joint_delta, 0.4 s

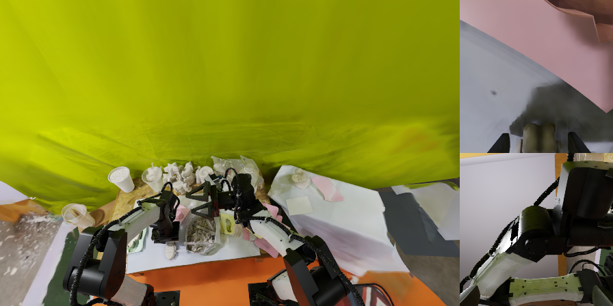R joints 24 80 41 33 -66 92, 250 51 262, -1 100 -4, -12 -4 -99, 91. L joints -12 93 49 -54 2 -14, 213 175 18, -14 -1 -99, 3 -100 1, 48. Camera -55 -58 862, 65 -4 -76, -7 -100 -1

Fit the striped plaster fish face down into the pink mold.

R500500500500500500501 L500500500503500500482
